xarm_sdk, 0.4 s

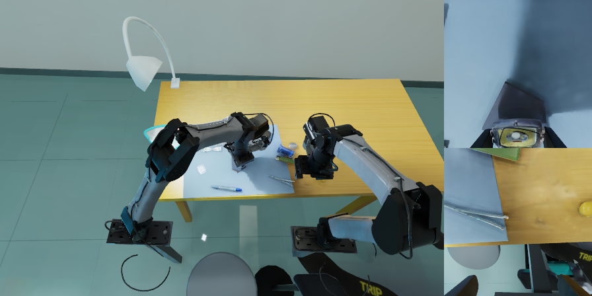R 189 -254 104, -1 1 -100, 1 -100 -1, 69. L 277 -26 32, 4 -4 -100, -90 -44 -1, 46. Camera -160 31 873, 50 1 -86, 4 -100 1
right.set_servo_cartesian([189.1, -254.4, 103.8, -179.6, 0.4, 0.5])
right.set_gripper_position(639)
left.set_servo_cartesian([276.9, -26.4, 32.4, -179.2, -3.2, -63.8])
left.set_gripper_position(423)

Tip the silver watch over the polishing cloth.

right.set_servo_cartesian([189.0, -254.4, 103.9, -179.6, 0.5, 0.5])
right.set_gripper_position(646)
left.set_servo_cartesian([282.7, -41.9, 42.2, -179.9, -14.4, -62.7])
left.set_gripper_position(378)
